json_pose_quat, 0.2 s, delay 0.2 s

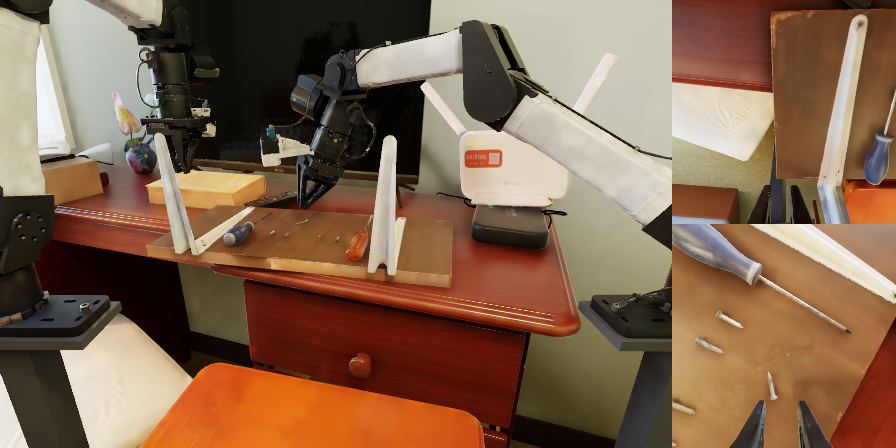R 319 80 65, -3 41 -91, 96 27 9, 25. L 319 303 132, -1 1 -100, -24 -97 -1, 15. Camera -408 1 289, 94 2 -35, 2 -100 -1
{"right": {"position": [0.319, 0.080, 0.065], "rotation": [0.137, -0.582, -0.786, -0.157], "gripper": 0.025}, "left": {"position": [0.319, 0.303, 0.132], "rotation": [0.004, -0.993, 0.119, 0.004], "gripper": 0.015}}

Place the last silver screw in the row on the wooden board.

{"right": {"position": [0.314, 0.083, 0.058], "rotation": [0.146, -0.577, -0.789, -0.154]}}
